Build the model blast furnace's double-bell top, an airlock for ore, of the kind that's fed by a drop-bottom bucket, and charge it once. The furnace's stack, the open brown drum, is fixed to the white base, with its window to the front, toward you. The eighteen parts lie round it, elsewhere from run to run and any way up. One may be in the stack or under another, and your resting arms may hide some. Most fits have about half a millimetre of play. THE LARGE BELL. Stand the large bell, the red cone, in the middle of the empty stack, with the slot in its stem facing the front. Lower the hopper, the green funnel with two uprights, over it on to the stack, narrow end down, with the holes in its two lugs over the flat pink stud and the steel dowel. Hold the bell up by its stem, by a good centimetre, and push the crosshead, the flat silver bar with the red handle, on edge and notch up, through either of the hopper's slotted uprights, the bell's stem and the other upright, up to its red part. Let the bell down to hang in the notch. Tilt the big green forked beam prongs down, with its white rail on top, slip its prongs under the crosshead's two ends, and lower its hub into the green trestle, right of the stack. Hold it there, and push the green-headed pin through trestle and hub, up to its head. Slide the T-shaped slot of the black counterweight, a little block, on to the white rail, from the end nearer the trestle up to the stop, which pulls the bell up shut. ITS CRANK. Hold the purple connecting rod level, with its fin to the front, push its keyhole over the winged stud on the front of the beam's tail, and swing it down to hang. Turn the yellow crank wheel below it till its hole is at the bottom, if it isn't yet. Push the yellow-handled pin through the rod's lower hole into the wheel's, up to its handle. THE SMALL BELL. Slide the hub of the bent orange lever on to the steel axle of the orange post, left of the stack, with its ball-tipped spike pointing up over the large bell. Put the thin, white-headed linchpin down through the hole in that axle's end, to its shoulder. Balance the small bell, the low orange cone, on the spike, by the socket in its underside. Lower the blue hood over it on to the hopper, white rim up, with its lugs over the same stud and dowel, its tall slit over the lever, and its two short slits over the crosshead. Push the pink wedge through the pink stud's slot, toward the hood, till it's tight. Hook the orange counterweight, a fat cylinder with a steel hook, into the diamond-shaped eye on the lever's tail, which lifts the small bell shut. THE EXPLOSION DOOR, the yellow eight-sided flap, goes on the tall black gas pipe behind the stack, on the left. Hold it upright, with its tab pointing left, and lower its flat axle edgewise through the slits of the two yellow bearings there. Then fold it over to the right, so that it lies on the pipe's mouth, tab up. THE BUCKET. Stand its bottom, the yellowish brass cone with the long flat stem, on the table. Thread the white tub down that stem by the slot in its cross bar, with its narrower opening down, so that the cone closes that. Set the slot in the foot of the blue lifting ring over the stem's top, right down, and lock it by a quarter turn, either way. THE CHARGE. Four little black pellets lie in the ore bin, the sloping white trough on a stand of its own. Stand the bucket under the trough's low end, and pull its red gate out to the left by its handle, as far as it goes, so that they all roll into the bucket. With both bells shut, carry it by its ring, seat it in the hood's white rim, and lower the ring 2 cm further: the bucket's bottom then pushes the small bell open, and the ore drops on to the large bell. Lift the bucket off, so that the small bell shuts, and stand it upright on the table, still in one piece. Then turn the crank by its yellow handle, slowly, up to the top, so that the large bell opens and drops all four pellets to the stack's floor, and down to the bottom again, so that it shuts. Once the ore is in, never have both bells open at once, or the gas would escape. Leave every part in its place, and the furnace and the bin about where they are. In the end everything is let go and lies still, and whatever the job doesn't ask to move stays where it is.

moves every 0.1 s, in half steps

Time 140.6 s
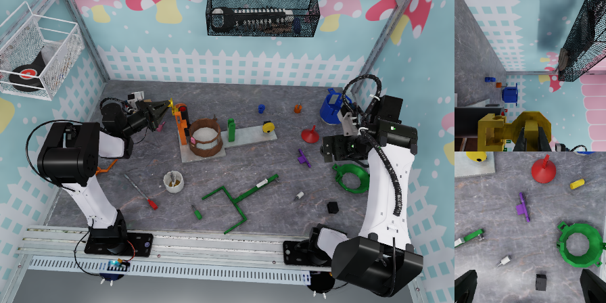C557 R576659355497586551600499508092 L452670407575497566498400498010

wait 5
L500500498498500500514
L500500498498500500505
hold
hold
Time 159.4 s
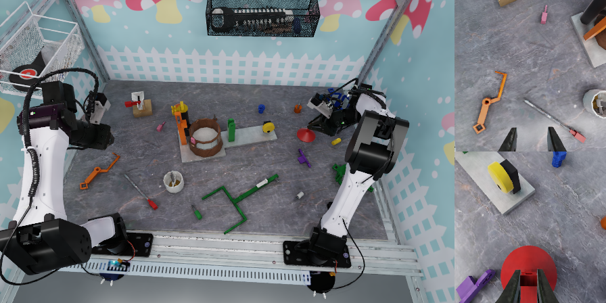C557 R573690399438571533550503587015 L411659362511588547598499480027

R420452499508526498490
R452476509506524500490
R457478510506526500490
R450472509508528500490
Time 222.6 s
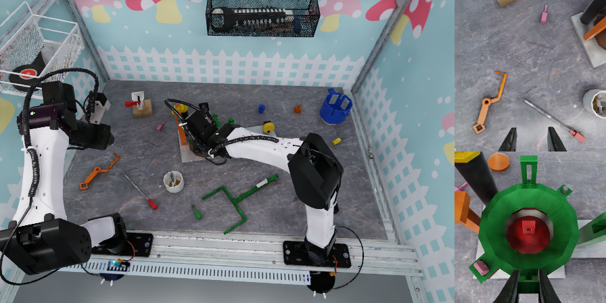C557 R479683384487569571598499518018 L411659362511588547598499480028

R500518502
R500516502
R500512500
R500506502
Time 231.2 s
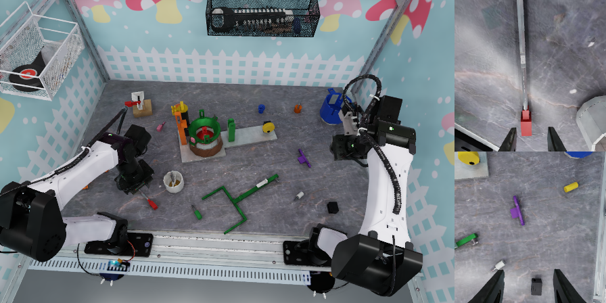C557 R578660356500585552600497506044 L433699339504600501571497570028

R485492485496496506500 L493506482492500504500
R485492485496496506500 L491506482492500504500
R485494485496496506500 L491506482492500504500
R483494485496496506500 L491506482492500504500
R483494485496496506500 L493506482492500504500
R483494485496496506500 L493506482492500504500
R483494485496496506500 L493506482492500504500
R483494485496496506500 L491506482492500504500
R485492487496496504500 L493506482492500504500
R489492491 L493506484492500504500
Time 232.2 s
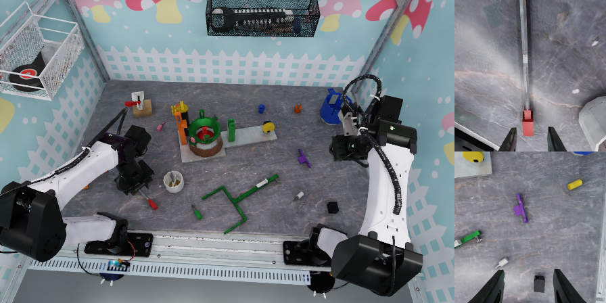C557 R577659355498586551600499507044 L432699338503600500571497570028

R494496494 L493504486494500504500
R496498496 L493504486494500504500
R496498496 L493504486494500504500
R498498498 L493504486494500504500
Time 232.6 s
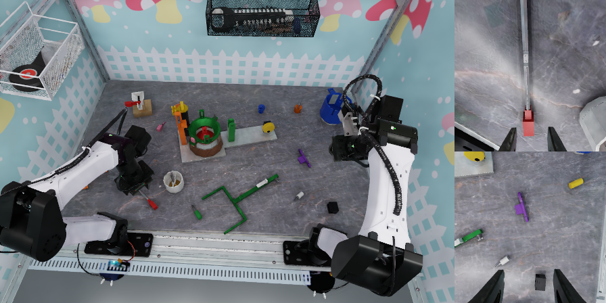C557 R577659355497586551600499507044 L432700338503600500571498570028

L493502488494500504500
L491504484492498504500
L491504484492498506500
L491504488494498504500
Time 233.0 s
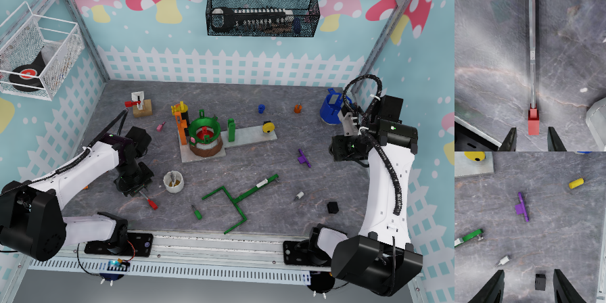C557 R577659355497586551600499507044 L432700336502600497571500570028

L493502490496500504500
L496500498500500502500
L498498504
L498498506
L498498506
L498498506
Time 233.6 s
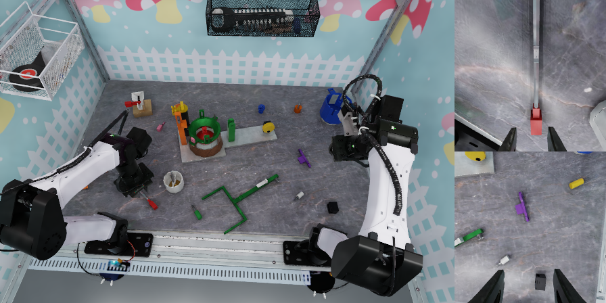C557 R576659355497586551600499507044 L432700336502600496571502570028

L498498506
L498496506
L498496506
L498496506
L498496506
L498496506
L498498506
L498498506
L500496506
L500496506
L500496506
L495514514504500500500
L491530521
L489538525504500498500
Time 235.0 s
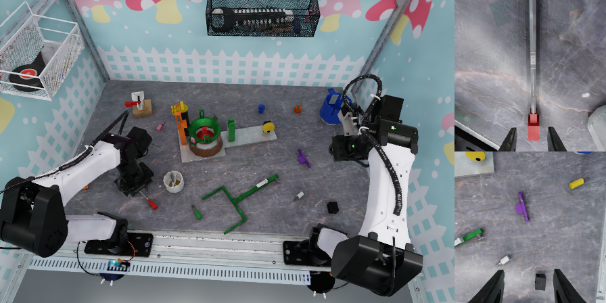C557 R576659355497586551600499507044 L431702337502600496571502571028

L491542517
L495536514
L499532510506502498500
L498526508
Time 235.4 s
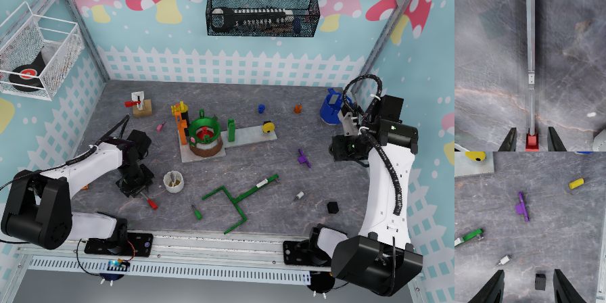C557 R576659355497586551600499507044 L430707339502600497570501571028

L498524506
L498522504
L498524502
L498526500
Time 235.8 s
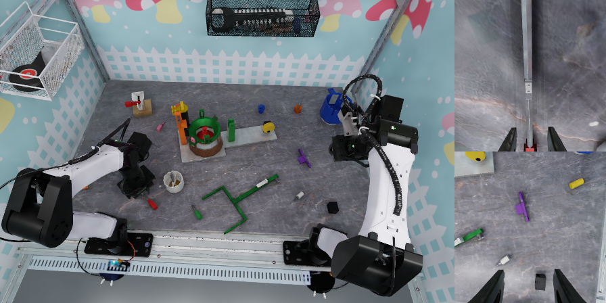C557 R576659355497586551600499507044 L430710339502600498570500571028

L498522500
L498516500
L498510500
L498508500
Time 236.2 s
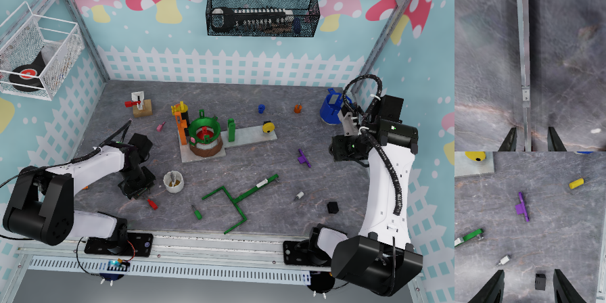C557 R576659355497586551600499507044 L431711340502600499570499571028

L498508498
L496508496
L496506496
L496506496
L496506496
L496506496
L498506496
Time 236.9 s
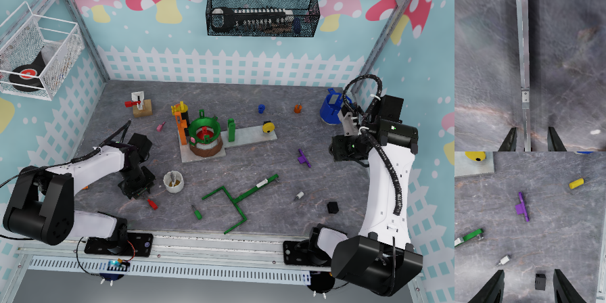C557 R576659355497586551600499507044 L430711340502600499570499571028

L498506496
L500504496
L500504498
hold
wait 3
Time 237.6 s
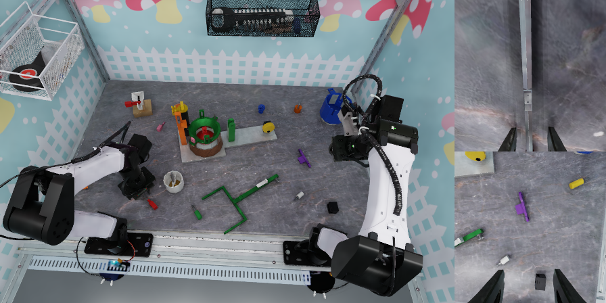C557 R576659355497586551600499507044 L430712340502600498571499571028

hold
hold
hold
L500500500500500500472
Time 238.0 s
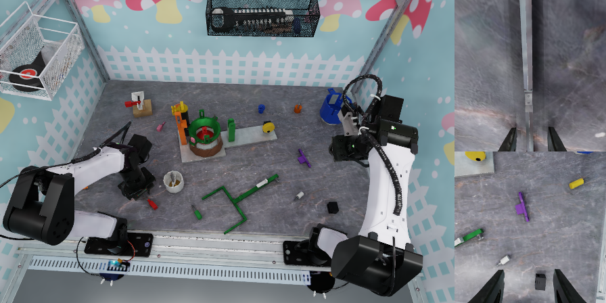C557 R576659355497586551600499507044 L430712339502600498571499571019

L500500500500500500472
L500500500500500500489
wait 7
L500476500
L500452500
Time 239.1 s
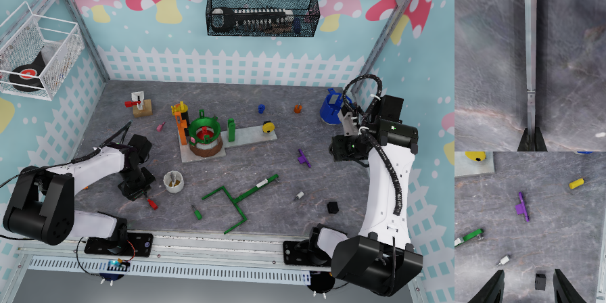C557 R576659355497586551600499507044 L430712339502600498571500571005

L512426503500502496496
L525406513503504490496
L529414508501506488496
L536418502499508484496
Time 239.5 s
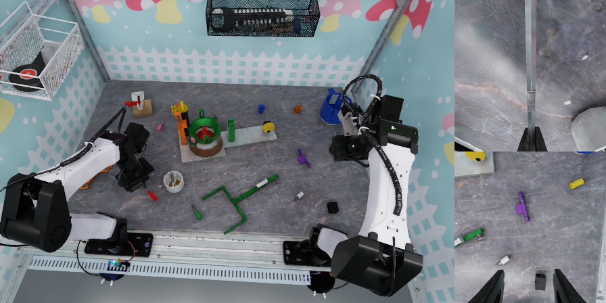C557 R576659355497586551600499507044 L432700342505600501571496570005

L544418499499510482496
L552412503501512478496
L540432502501510482496
L540432500499510482496
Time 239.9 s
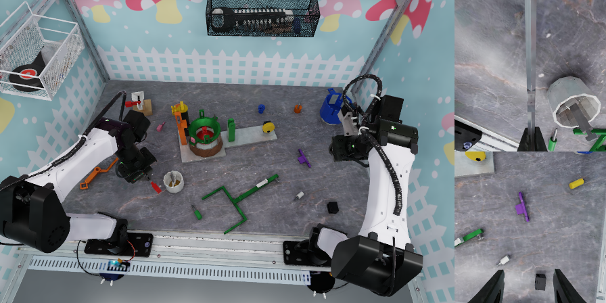C557 R576659355497586551600499507044 L438690344513599502573489567005

L544428499499510480496
L554414507503512478496
L544434505501510482496
R472498496506496494500 L544436503499510482496
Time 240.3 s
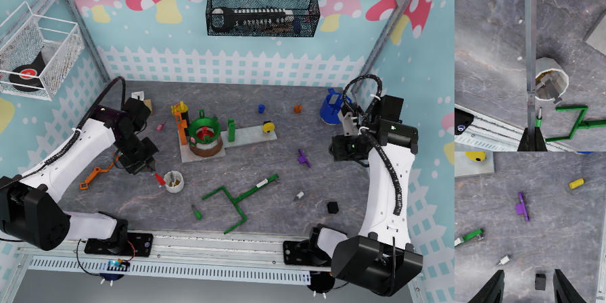C557 R576659355497586551600499508044 L443679347521598503575482564005

R443496489511490485500 L544432501497510480496
R425498484515490479500 L555416509501512476496
R459508486507500484500 L544434505503510480496
R472514494507508482500 L544434501501512480496
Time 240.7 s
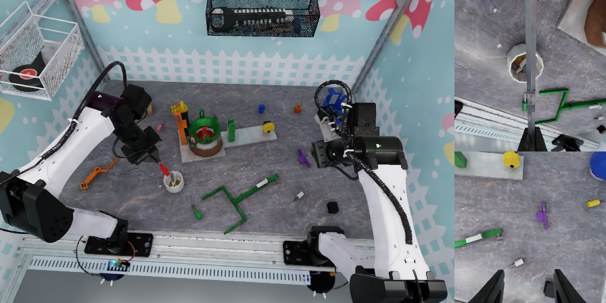C557 R562656351495581558597491522044 L449670349529596503575475561005

R470516498509510477500 L546432499499512480496
R446514493510504473500 L554414507503514476496
R472508496511510481500 L546432503503512480496
R480504501515518479494 L546434501501512478496
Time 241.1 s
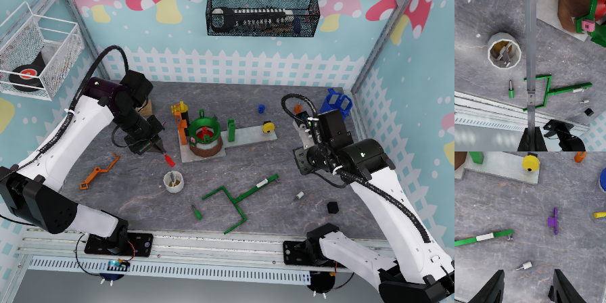C557 R551657348496579561594481530043 L455660351537593503576468557005

R476506501517518477494 L552434501501512478496
R448506495518506473500 L561418509503514474496
R478508501515514477500 L550436503503512478496
R482508505515516475500 L554464505503512474496
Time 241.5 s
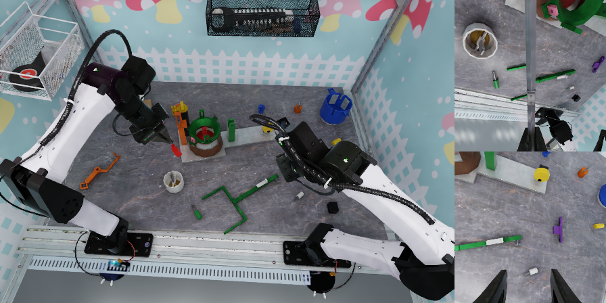C557 R540658346499575566590472533039 L461652354545589503575460553005

R474502503518514473500 L564492504502516472496
R450496495522504471500 L579502514504518466496
R442488497526504470495 L585512523506520464496
R446484503530506472495 L588516529510518459496
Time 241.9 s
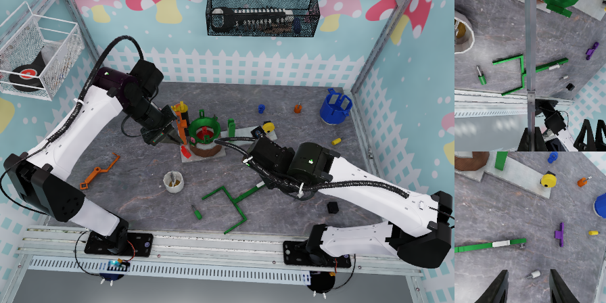C557 R528660343504571570583458537036 L469655355555584498573453549005

R446482503532504472500 L590516531512518459496
R444480503532502472500 L588512529512518459496
R440480501532500472500 L586504531514518459496
R440478501532498472500 L582504529514516461496
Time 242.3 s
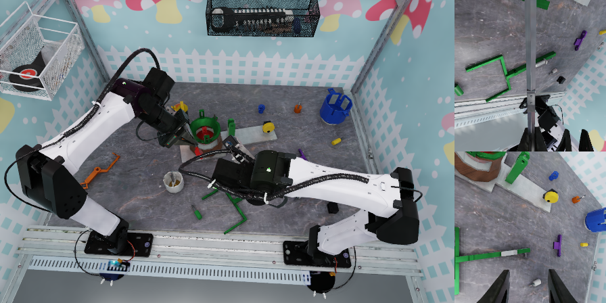C557 R515660340508563577575446537035 L479661358565576496569442543005

R438480502532496472500 L576500526512514463496
R440480501532494472500 L569498522510514465496
R446480503530494472500 L563494520510512467496
R462482506527496476500 L553490515509510473496
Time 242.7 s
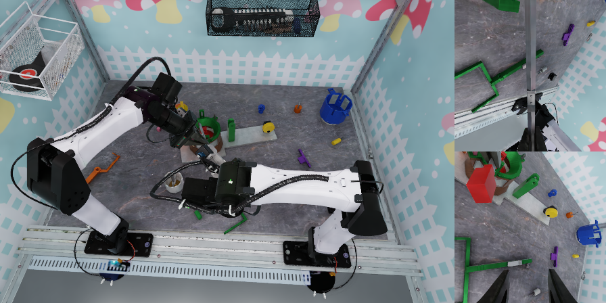C557 R503659338509555583567435536035 L486665361573568495564434539005

R473484512525498479500 L551488513509510475496
R477486515523498479500 L547488511507510476496
R477488517523496479500 L545492509505510478496
R479492515521496481500 L540492506505510480496
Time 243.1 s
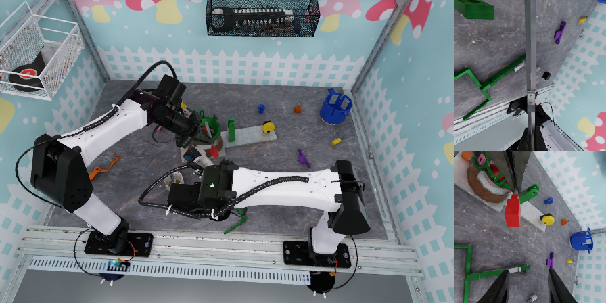C557 R498659339510551586563430534035 L490667363577564495561429536005

R489492515519496483500 L534488502505510482496
R491492517517496483500 L532486502505508482496
R489494519517496483500 L532488502503508482496
R487496521517496483500 L534490502503508482496
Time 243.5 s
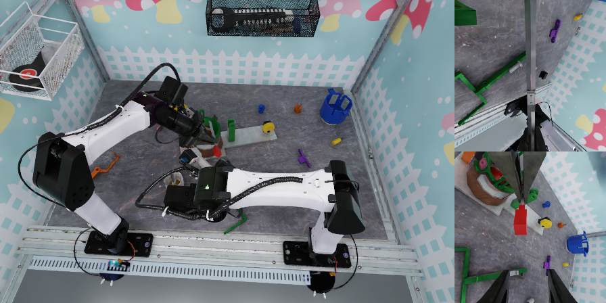C557 R496659339510548587561428533035 L492667364579561495559427534005

R487498523515496485500 L534490502503510484496
R491496523515498485500 L530488500503508484496
R491496523515498487500 L530486500503508484496
R495496520515498487500 L526484499503508486496
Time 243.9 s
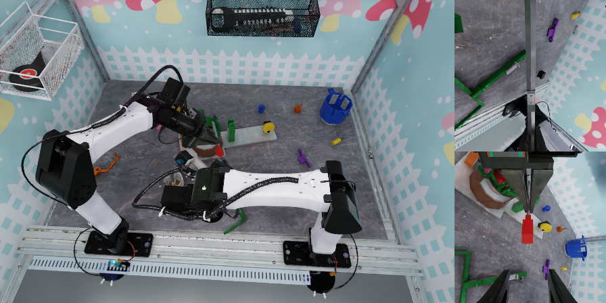C557 R494660340509547588558426534035 L494668365581559494557425533005

R499496518513500487500 L522484497503508488496
R503496518513502489500 L520484497503506488496
R505496518513502487500 L518484495503506488496
R505496518513502489500 L518484495501506490496
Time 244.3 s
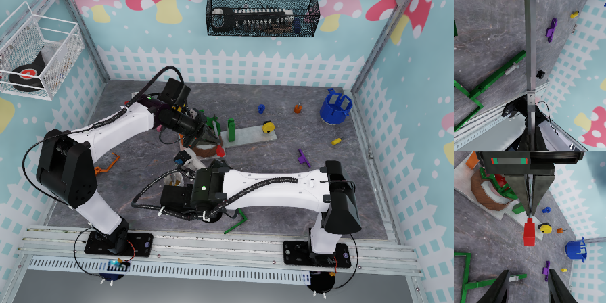C557 R493660340508547588558426534035 L494669365581558494557425533005

R505496518513502489500 L518482495501506490496
R505496518513502489500 L518480495501506490496
R507496518513502487500 L518480495501506490496
R507496516513502487500 L518480495503506490496
R507496516511502487500 L518480495503506490496
R507496516511502487500 L518480495503506490496
R507496516511502487500 L518480495501506490496
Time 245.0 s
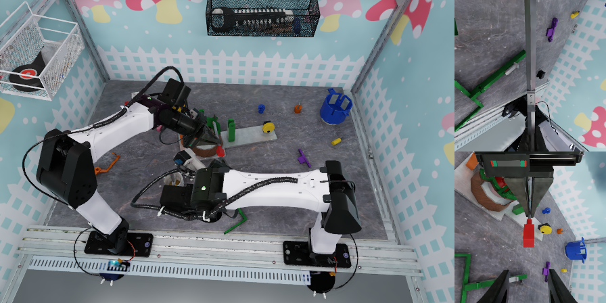C557 R493660340508546588558426534035 L495669365581558494557425533005

R507496516511502487500 L518480495501506490496
R507496516511502487500 L516482497501506490496
R507498514511502489500 L514484499504504492496
R507496512508502494500 L514484499504504492496
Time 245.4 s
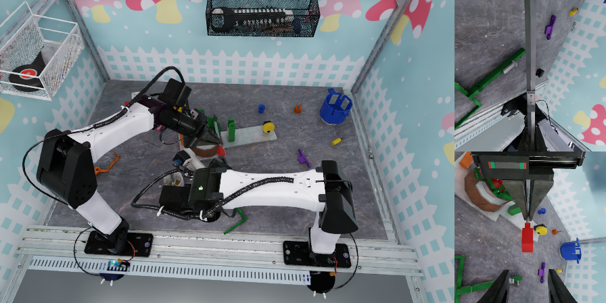C557 R493660342510543590556423531035 L495668365582557493556424533005

R506496506506502496500 L512484499504504492496
R504498504 L512486499502504492496
R504500502 L510486499502504492496
L510486499502504494496
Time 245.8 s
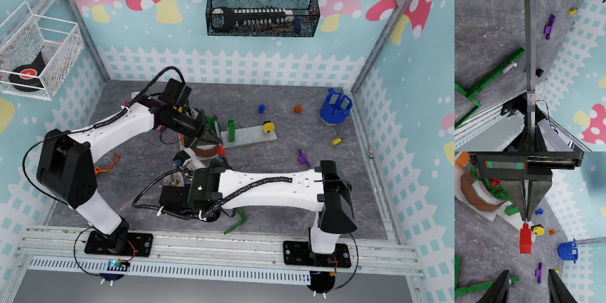C557 R494660342511542590554421530035 L495668365582557493556424532005

L510486499502504494496
L510486499502504494496
L510486499502504494496
L510486499502504494496
L510486499502504494496
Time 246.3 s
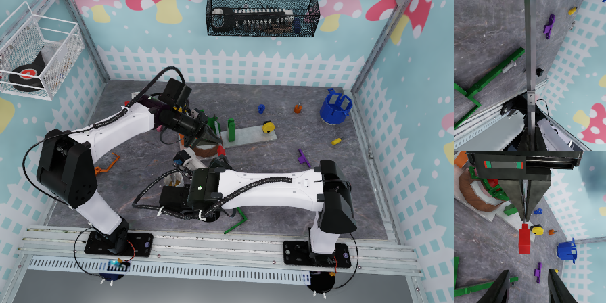C557 R494660342511541590554421529035 L496668365582557493556424533005

L510486499502504494496
L508488502504502494496
L508488502504502496496
L506488504
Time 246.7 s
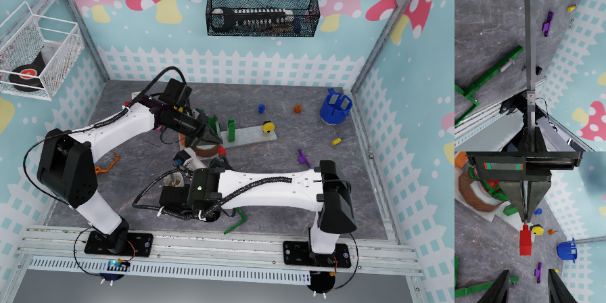C557 R494659342512541591555421528035 L496668364583555492555423532005

L504490502
L504490504
L504490504
L504490504
L504490504
L504490504
L504492502
L502494502
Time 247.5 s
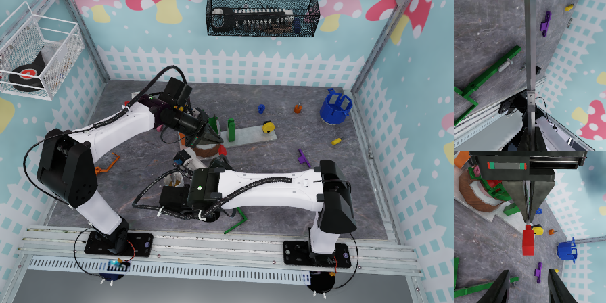C557 R494659342512541591555421528035 L497667364583555492555422531005

hold
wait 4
R503510520498500500500
R506516536
R507520544496500500500
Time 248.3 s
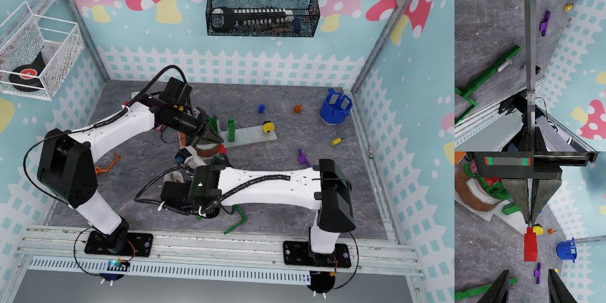C557 R495662346514541590553420528035 L497667365583555492554422531005

R504514538496498504500
R498502528497496510500
R497500520497496510500
R497498514497496510500
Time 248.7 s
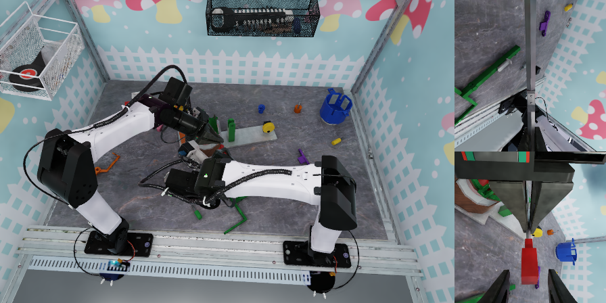C557 R496664352515541590553420527035 L497667365583555492554422531005

R499500510496496508500
R499502510494496508500
R501502510494496508500
R501502512494496508500
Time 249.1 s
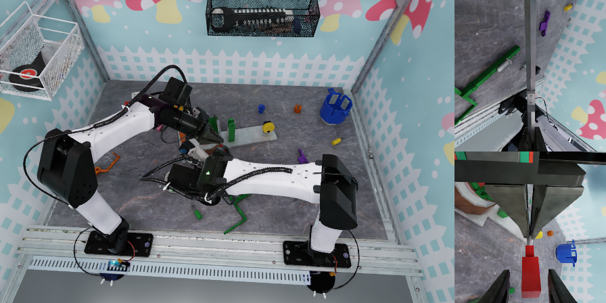C557 R496666354516541590552419528035 L497667365583555492554422531005

R500500508496496508500
R498496504497496510500
R496494498497496510500
R498494496497496510500
